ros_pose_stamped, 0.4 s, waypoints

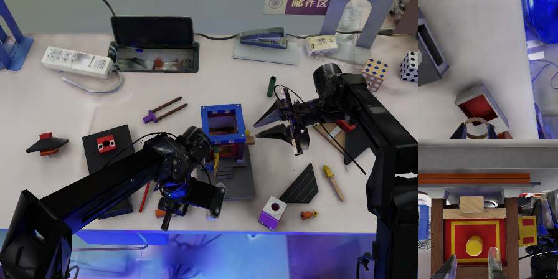R 442 -108 102, -6 89 -45, -100 -7 0, 24. L 292 73 41, 0 -1 -100, -96 28 0, 19. Camera 0 -2 862, 48 1 -88, -1 -100 -1
right_pose: {position: {x: 0.4420, y: -0.1085, z: 0.1019}, orientation: {x: -0.623, y: 0.582, z: 0.383, w: 0.356}}
right_gripper: {position: 0.0244}
left_pose: {position: {x: 0.2918, y: 0.0728, z: 0.0414}, orientation: {x: 0.599, y: -0.800, z: 0.005, w: 0.004}}
left_gripper: {position: 0.0189}

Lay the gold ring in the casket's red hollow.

right_pose: {position: {x: 0.4420, y: -0.1089, z: 0.1016}, orientation: {x: -0.622, y: 0.581, z: 0.386, w: 0.356}}
right_gripper: {position: 0.0230}
left_pose: {position: {x: 0.2922, y: 0.0720, z: 0.0293}, orientation: {x: 0.596, y: -0.803, z: 0.005, w: 0.004}}
left_gripper: {position: 0.0153}
